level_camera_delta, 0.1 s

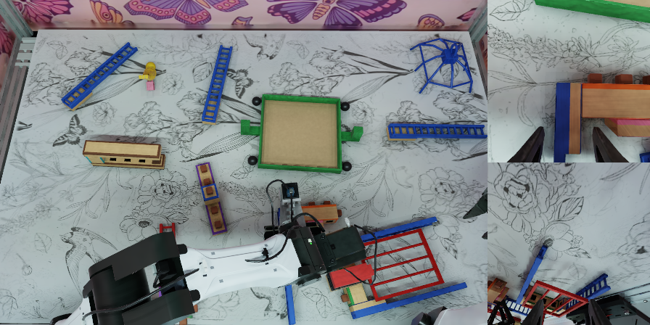R 430 764 209, -27 96 -7, 66 13 -74, 43. L 84 835 211, -3 86 51, 100 -1 8, 50. Camera 866, 0 92 40, 100 0 0

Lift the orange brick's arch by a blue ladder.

R500500500500500500501 L499513499499501502501
